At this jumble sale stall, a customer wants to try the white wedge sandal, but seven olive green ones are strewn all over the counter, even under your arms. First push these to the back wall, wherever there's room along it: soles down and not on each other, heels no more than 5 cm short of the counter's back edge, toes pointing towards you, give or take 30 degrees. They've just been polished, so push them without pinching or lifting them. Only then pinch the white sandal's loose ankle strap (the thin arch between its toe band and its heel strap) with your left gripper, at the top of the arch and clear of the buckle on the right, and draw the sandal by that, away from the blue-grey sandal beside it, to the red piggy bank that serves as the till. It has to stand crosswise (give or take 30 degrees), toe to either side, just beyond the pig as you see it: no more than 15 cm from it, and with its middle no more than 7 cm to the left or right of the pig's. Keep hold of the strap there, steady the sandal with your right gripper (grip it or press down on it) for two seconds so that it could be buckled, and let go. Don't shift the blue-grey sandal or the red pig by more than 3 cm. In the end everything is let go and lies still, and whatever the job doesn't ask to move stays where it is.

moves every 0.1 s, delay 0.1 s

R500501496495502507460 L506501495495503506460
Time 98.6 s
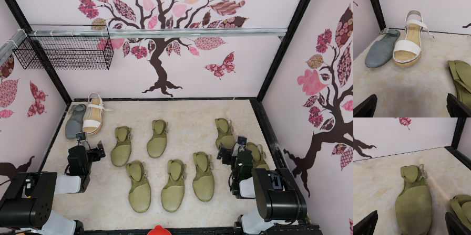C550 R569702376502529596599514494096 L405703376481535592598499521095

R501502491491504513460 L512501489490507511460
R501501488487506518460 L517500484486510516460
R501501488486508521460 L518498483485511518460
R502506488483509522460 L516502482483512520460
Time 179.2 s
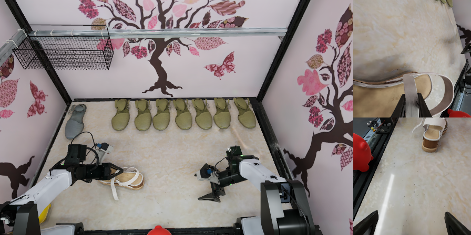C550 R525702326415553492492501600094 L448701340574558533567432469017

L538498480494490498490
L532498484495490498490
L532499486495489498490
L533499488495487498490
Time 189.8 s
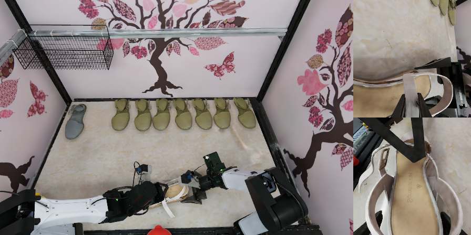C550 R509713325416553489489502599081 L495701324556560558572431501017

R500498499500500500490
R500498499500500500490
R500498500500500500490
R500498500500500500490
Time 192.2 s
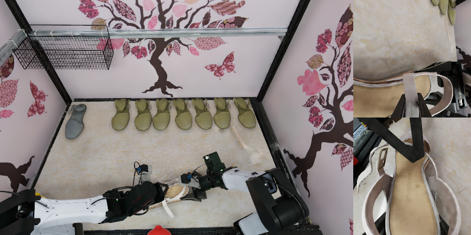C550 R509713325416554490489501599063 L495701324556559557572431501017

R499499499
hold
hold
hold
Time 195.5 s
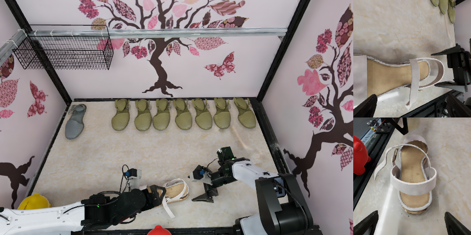C550 R520706326415552489489502599094 L485692315554562557574433502095

R509495499 L499486499501499499500
R505499496 L501492502
R504499499 L502492502
R503499500 L504489503
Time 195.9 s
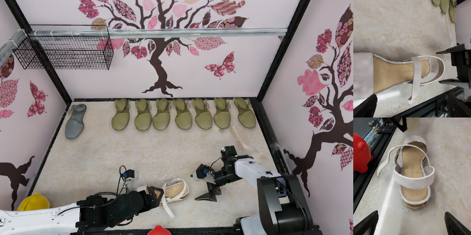C550 R522704326415552489488501599094 L484691313553563557575434503095

R503499501 L505488503502499497500
R503499502 L505488503502499497500
R503499502 L505488503502499497500
R503499502 L505488503502500497500
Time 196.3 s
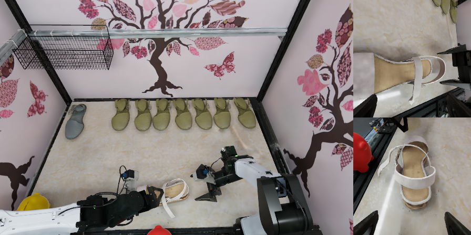C550 R522704326415552489487501599094 L484692314552563557576435503095

R503499502 L505488502502500497500
R503499502 L505488502502500497500
R503499502 L505488502502500497500
R502499502 L505487502502500497500
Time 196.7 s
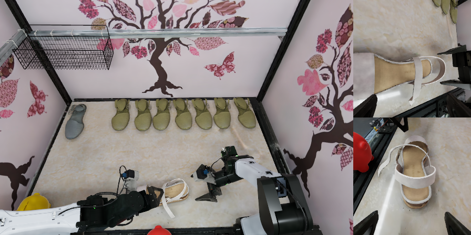C550 R522704325415552489487501599094 L484692314552563557576435503095

R501499502 L505487502502500497500
R501499502 L505488502502500497500
R501500503 L505488502502500497500
R501499503 L505489502502500497500
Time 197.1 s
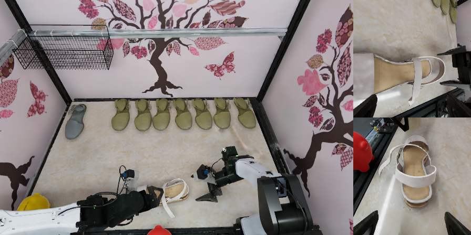C550 R523704325415552488487501599094 L484691314552563557576435503095

R500499503 L505489502502500497500
R500499503 L505489502502500497500
R500500503 L505489502502501497500
R500500503 L505489501502501497500
R500499503 L505490501
R500499503 L505490501
R500499503 L505490501
R500500503 L505490501
R500500503 L505490501
R500500502 L505490501
R500500502 L504492501
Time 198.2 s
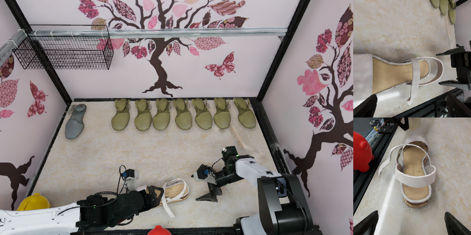C550 R523704325415552489487501599094 L484690314553562558575434503095

R500500502 L502495501
R500500502 L501497501
R500500502 L501497501
R500500502 L501497500
L501497500
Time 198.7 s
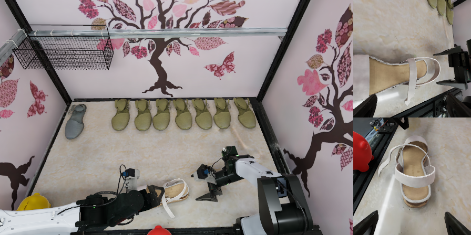C550 R523704326415552489487501599094 L485689314554562558575433502095

L501497501
L501498501
L501498501
L500498501
L500498501
L500498501
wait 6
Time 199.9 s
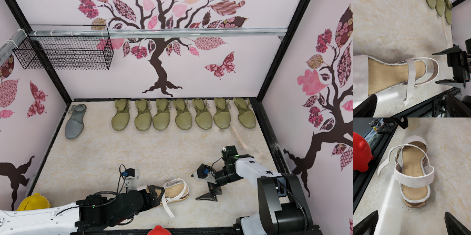C550 R523704326415552489487501599094 L485689314554561558574433501095

hold
hold
hold
hold
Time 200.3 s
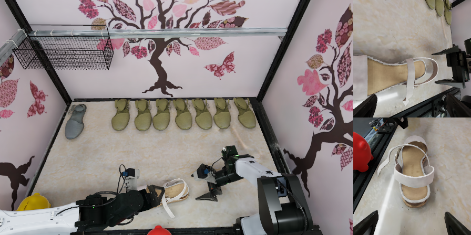C550 R523704326415552489487501599094 L485688314555561558574432501095

hold
hold
hold
hold
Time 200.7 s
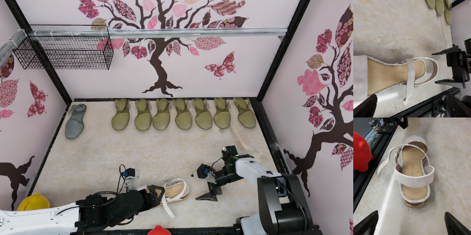C550 R523704326415552489487501599094 L485688314555561558574432501095

done
